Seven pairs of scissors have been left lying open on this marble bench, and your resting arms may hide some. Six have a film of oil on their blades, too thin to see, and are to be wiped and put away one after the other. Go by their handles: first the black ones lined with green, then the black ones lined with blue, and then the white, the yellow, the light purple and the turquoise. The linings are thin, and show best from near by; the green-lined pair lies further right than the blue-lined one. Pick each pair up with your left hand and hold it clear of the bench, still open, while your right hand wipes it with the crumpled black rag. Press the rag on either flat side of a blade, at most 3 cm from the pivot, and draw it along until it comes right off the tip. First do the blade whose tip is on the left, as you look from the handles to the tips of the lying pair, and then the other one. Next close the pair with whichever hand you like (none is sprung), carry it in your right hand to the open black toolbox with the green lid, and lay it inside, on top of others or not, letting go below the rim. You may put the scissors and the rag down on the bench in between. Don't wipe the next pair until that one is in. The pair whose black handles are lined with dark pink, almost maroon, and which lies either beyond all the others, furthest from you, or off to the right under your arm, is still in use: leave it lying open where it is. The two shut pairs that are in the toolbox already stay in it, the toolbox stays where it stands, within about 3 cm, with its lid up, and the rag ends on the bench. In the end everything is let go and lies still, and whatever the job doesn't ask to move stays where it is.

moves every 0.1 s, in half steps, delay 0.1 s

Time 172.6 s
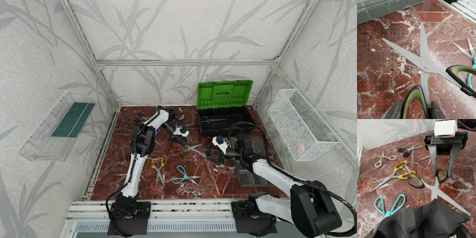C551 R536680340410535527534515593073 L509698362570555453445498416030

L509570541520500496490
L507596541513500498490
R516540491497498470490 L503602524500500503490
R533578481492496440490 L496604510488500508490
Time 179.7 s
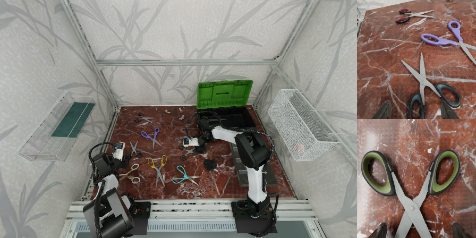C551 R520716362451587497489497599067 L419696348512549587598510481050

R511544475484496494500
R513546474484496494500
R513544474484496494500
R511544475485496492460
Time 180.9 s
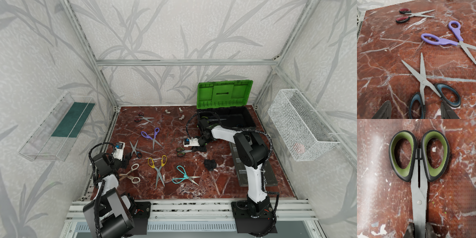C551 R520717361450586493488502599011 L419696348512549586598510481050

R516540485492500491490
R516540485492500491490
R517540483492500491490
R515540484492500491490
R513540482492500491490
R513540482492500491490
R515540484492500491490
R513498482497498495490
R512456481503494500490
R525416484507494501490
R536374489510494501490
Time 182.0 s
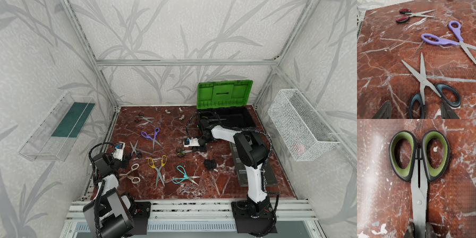C551 R520716360450586492487502599011 L419696348512549586598510481050

R548342519517494502490
R558330543520496502490
R574354577526496504490
R586382590530496505490
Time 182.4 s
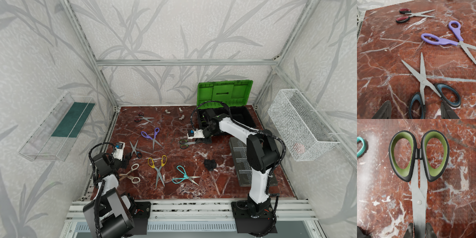C551 R526695367448585500486491599011 L419696348512549586598510481050

R597420611537494506490
R597446629544494507490
R597480632543492506490
R595498628540492506490
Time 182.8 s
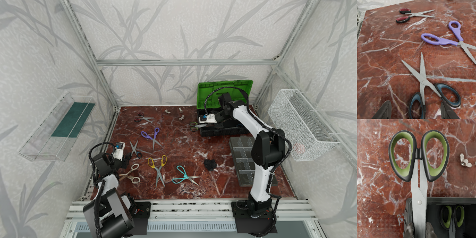C551 R543681388447582520489470595011 L419696348512549586598510481050

R595500625539490505490
R595496625539492505490
R587512613531492504490
R582532597524494503490
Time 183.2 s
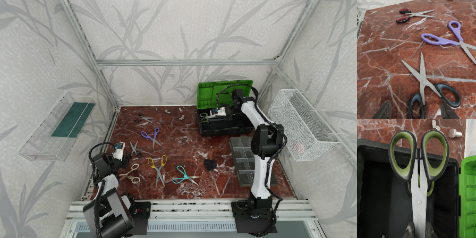C551 R562685409448578534490455589011 L419696348512549586598510481050

R547568558504496504490
R518594524490496505490
R496598499481498507490
R485590492481498507490
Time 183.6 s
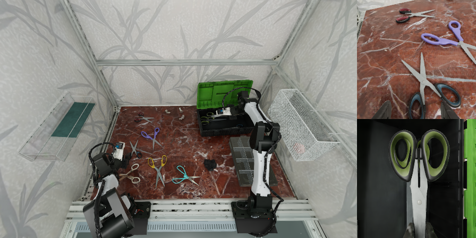C551 R574699419449579534490455589011 L419696348512549586598510481050

R486560498486498506490
R487540502492500506490
R488512505498500506490
R487496502
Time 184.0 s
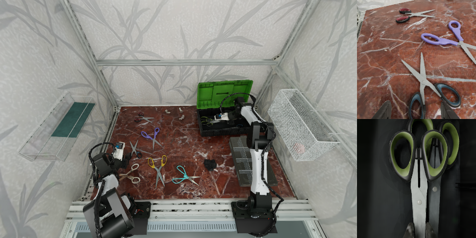C551 R573712418448581527491463592011 L419696348512549586598510481050

R487492502499500504514
R487492502499500504513
R489492501499500504511
R487496496
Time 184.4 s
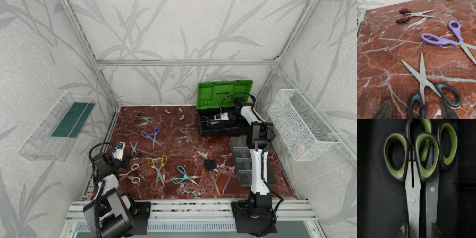C551 R573712419448581528490462592023 L419696348512549586598510481050

R488498495
R488498495
R493498496
hold
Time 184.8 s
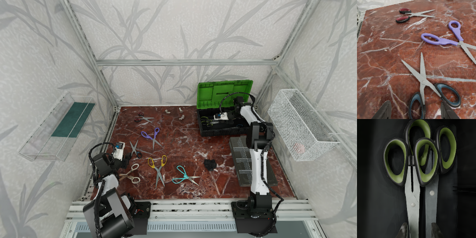C551 R572711418447581527491463592023 L419696348512549586598510481050

R501476501504500501500
R503452505511500499500
R509418511517506496500
R514382515524512494500
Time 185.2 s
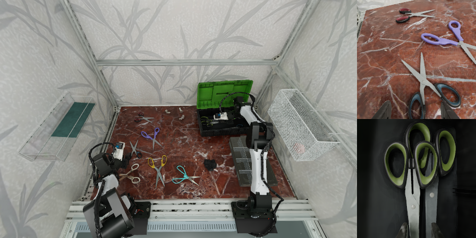C551 R571711418447580527491463593023 L419696348512549586598510481050

R508354491514532496512
R502344467503550500512
R487372416475574504527
R476406380452594508521
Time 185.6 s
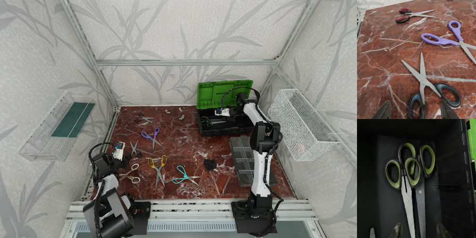C551 R571695414450580534505464593039 L419696348512549586598510481050

R471436359441608512529
R475448357440616511519
R478460368448624513522
R479468382458628514513
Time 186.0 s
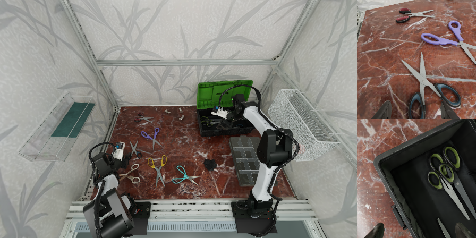C551 R562685390459586529548494587076 L419696348512549586598510481050

R478490384463630515513
R474506391468632515507
R475528392471632514500
R476542395475632513500
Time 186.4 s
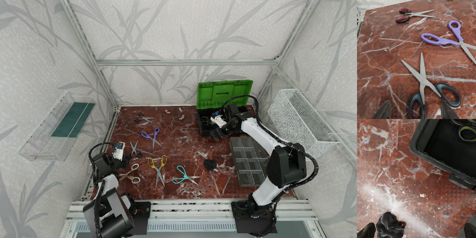C551 R554686366470592525587516546091 L419696348512549586598510481050

R477550399479628511500
R477552402484622509500
R483540417489594506500
R489530431492568503500
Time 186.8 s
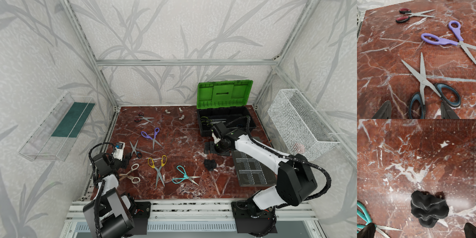C551 R547696342480596519597522493091 L419696348512549586598510481050

R500510473500544503500
R508500500507528501500
R512494516513518498500
R512492516514510496500
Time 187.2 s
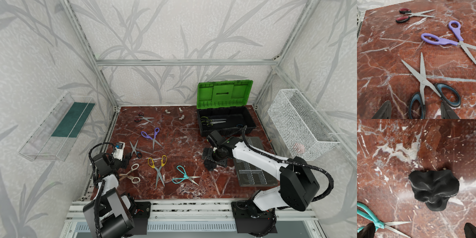C551 R544699333482597515593522471091 L419696348512549586598510481050

R512492516514506496500
R514492515514502496500
R512494513514502496500
R509496511510500495500
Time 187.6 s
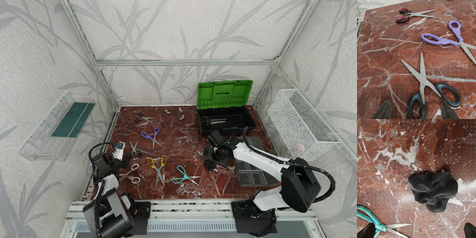C551 R545699334483597518592523468091 L419696348512549586598510481050

R505498510505500497500
R502500504
hold
hold
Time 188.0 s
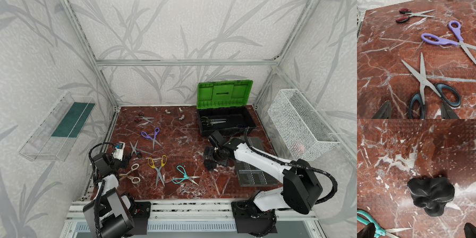C551 R546698335484596522592522468091 L419697348512549586598510481050

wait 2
R497522500494494498500 L490498518509502508500
R496542502488488492500 L479498535519502514500
R501572501478488486500 L478532539513502512500
R504592498472488480500 L481556537509504508500
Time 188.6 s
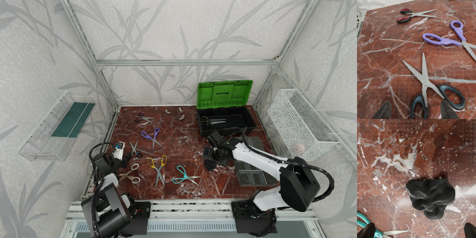C551 R546702335487597519594519470091 L418699350512549587598510481050

R504580498472494483500 L489562525499502501500
R500560503478498489500 L491548516496502499500
R498540506485502492500 L494528513497502500500
R497534503487502494500 L495524512494502498500
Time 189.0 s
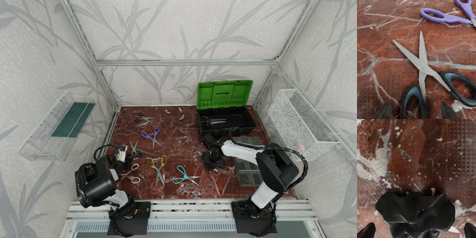C551 R547715334497600505596504472091 L418714350515556582598502480050

R499526499488502495500 L492516515499502499500
R500522497488502495500 L491510516500502500500
R503522497490502496500 L495514509497502497500
R503524497490502496500 L499522501493500496500
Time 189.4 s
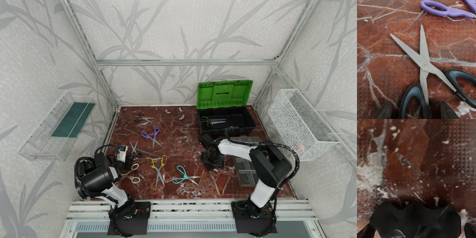C551 R547718335500600501596500472091 L417717352517557581598500479050

R502524494491502498460 L500522497490500496460
R502524494491502498460 L501522493490500496460
R505524491491502498460 L502522489490498496467
R505524491491502498460 L502522489490498496471
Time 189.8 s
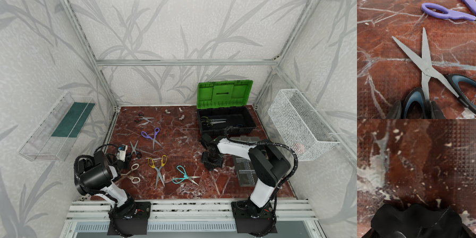C551 R547718335500600501596500472077 L417717353518556581598500479029

R505524491491502498460 L502522489490498496471
R505524491491502498490 L502522489488498495471
R491494498502496510490 L503508476489498503490
R478464504513492522490 L504494463489496512490
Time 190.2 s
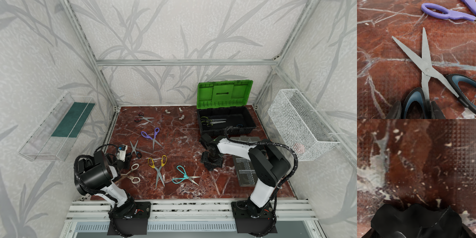C551 R547718335500600501596500472077 L417717353518556581598500478029

R467426513528474541490 L526472462485510526490
R459392522539458556490 L547452472484524539490
R458384535550434564490 L587452489473554543490
R459394543559412563490 L613470494456572541490
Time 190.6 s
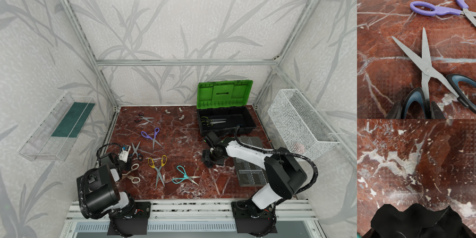C551 R544707338481597515596522484077 L422711349516562577595512471030

R459410546571400558490 L640480491448590528490
R456412546584394556490 L654484477446600516490
R454404545598396552490 L654484471448604504490
R453392547611400553490 L653480470453606496490
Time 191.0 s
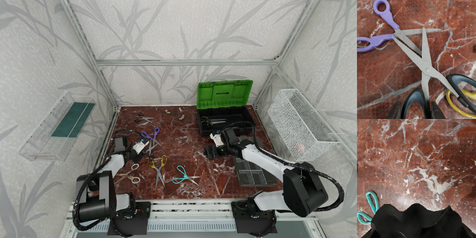C551 R543696346448581529585543531077 L446705353537579550568514428030

R459390543619410547490 L652468474462606482490
R467392540623420543490 L650460476469606472490
R478428528590444532490 L652452480475604459490
R488464519558466522490 L651448481477602447490
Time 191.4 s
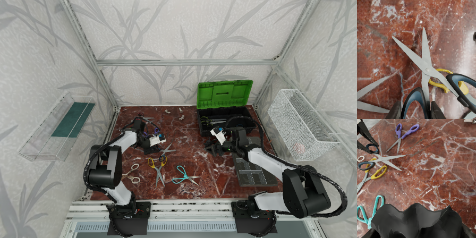C551 R541686354423552538558530576077 L469702356555583509521496402030

R489482506531478514490 L647446486481594437490
R491486498518486510490 L642444488483586432490
R489480498513488509490 L615462498491566444490
R491484498509490508490 L588476506500548457490
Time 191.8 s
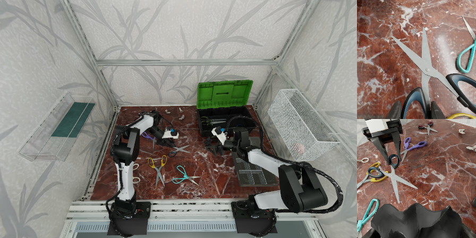C551 R540685356418542539550520584077 L492700362568568474471493404030

R493486496506490508490 L549476496498526472490
R493488493505490507490 L523472489496512480490
R494492495503492505490 L509470481492504485490
R496496496502496504490 L507470483489502488490
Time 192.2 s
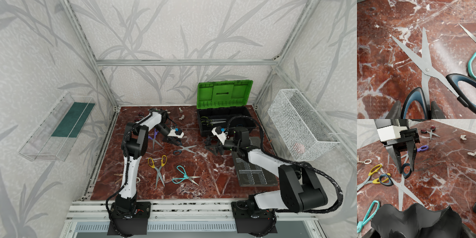C551 R539683356416539538547518586077 L500701364570563466456500410030

L509472484489500488490
L509472484488500489490
L508476488490498491490
L504482493493498493490
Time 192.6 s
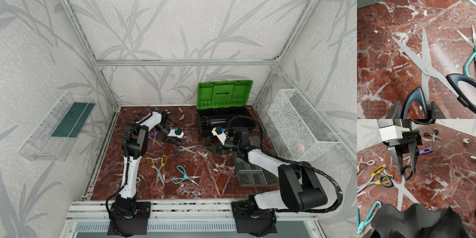C551 R539683356415538537545518587077 L501699362572560464455499411030

L502490494
L501496499
hold
hold
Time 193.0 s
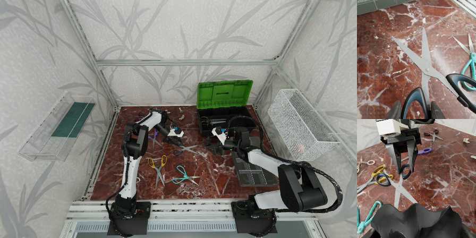C551 R539683356415538537545518587077 L502697361573557462455498410030

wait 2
R475504501497492500490
R449506503496484499490
R408504507496472499490
R377494508500464500490
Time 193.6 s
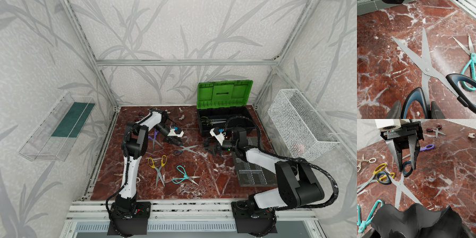C551 R535686356414540532542521588077 L502697361573557462455498410030

R363492509504464501490
R363496506504464501490
R391508508500474500490
R420518512499482499490
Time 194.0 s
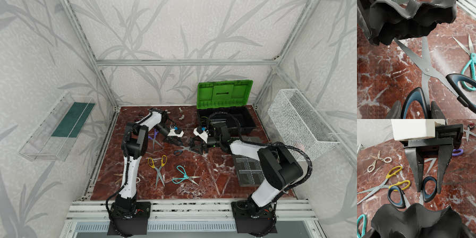C551 R513688356409540513523522595077 L502697361573557462455498410030

R462526509496492496490
R486532509493498496490
R509524508496502496490 L501496499
R525518509497506495490 L503494497
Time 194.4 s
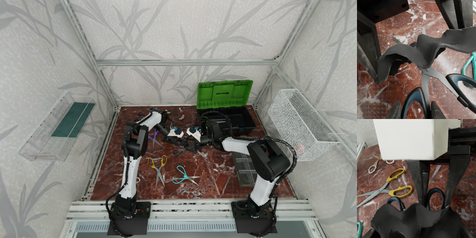C551 R507690358409540508518523596077 L501698362572559463455499411030

R537514509500508494490 L504492496
R549514511501510493490 L504492496
R557514511502514491490 L504492496
R559514509502514491490 L504492496
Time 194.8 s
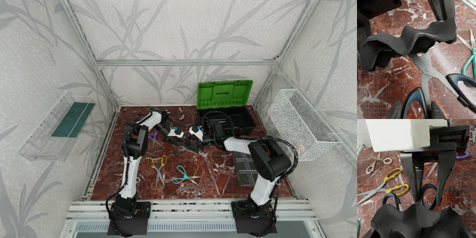C551 R511690360409539511521523595077 L501699362572559463455499411030

R559514509501516490490 L504494496
R559516512500516492490 L501494496
R563510513500518492490 L501496496
R565506515500518492490 L501496496
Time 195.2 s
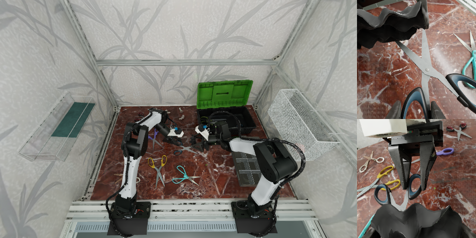C551 R520690363410539518528522594077 L501698362572558463455498410030

R537482498511508494490 L501498499
R503460481521496495490 L500500500
R447458458532476494490 L496506502504502504490
R402468442537460495490 L493512502507502507490
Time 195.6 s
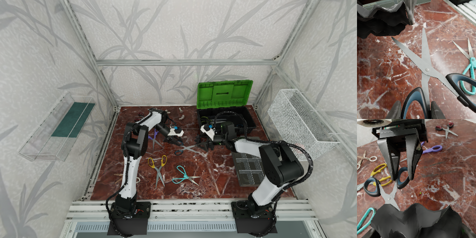C551 R525688363411540523532518593077 L503696361575554462456497410030

R386494436534454492490 L492512503506502508490
R389506447532454494490 L492512503506502508490
R431524476521472492490 L493510505507502507490
R466536493509486492490 L495508503506502505490
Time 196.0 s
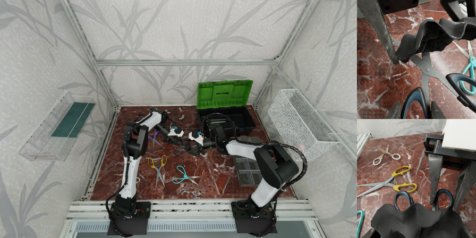C551 R508688352408539506509505599077 L502697361574555462456497410030

R499532501502496491490 L497504503
R513526501500502492490
R527518497490508494490 L501492499
R538516496481516494490 L503492497
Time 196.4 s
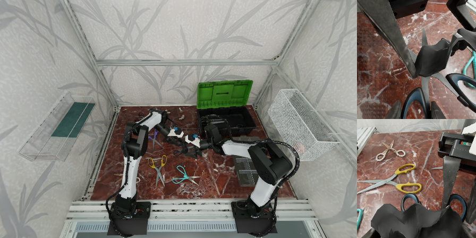C551 R505691351408540503504503600077 L501699362572558463455499411030

R547512496473522494490 L501490496
R549510496467526495490 L502490494
R551510494468526493490 L502488494
R552510490471524493490 L504490496
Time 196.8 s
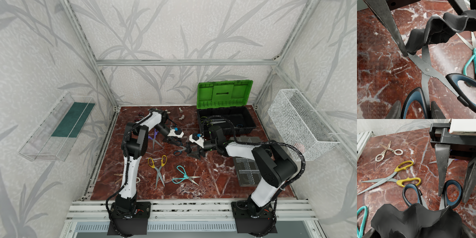C551 R511691350409540507512512598077 L501699362572559463455499411030

R553510483478522494490 L504490496
R554512478484518494490 L504492498
R557504475491518495490 L503492500
R558494474496518496490 L501494501
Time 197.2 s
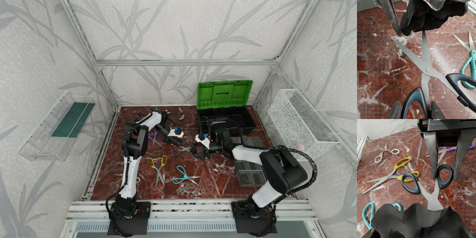C551 R519691348409541512522520596077 L501699361572558462455497411030

R551472476506516500490 L501496501
R539446481516512503490 L499502504
R521450492516508503490 L498508506
R510472498508504500490 L496510504
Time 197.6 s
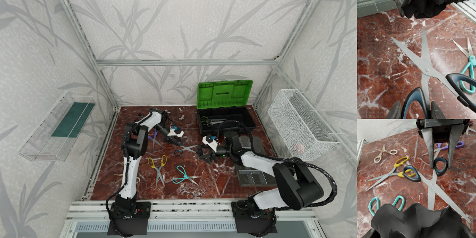C551 R527686344410539520528517595077 L502697361574555462456497410030

R506498500 L498510506
R504506501 L498510506
R504504501 L496508504
R503502503 L496508504
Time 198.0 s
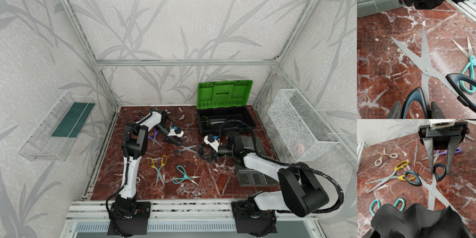C551 R527684344410538521528515595077 L502697361574555462456498410030

R503500503 L497508503
R502498504 L497506503
R502496504 L499504501
R499494504
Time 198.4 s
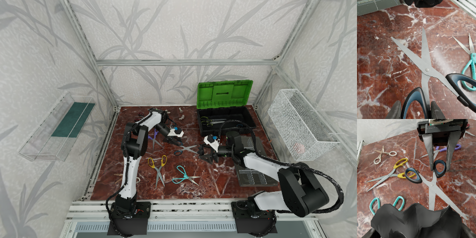C551 R528685344411540521530517594077 L502697361573557463456498410030

R499492504
R497492503
R497492503
R499492501
R499494501
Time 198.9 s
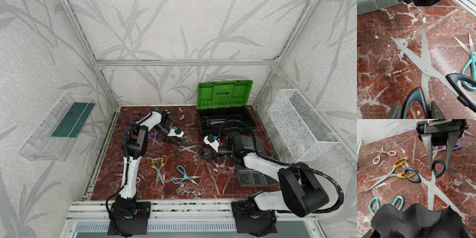C551 R528685344411540522530516594077 L502697361573557463455498410030

R499496501
hold
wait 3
L511518499503510500490
L523534499507520501490
